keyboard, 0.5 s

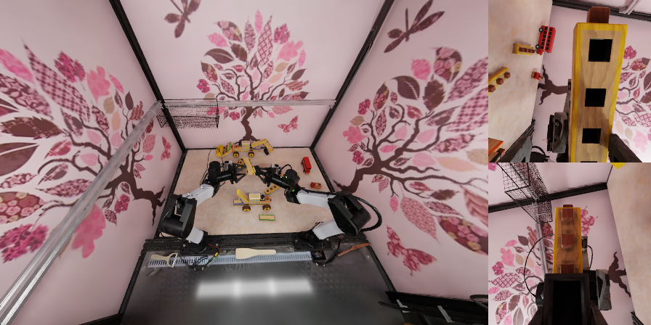R 87 642 470, -87 0 50, -9 98 -16, 31. L 2 655 482, 91 13 38, 6 -98 19, 58. Camera 871, 0 77 64, 100 0 0

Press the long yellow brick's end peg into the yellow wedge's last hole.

R> d2 w3 e1 x31 L> d1 w3 e1 x1
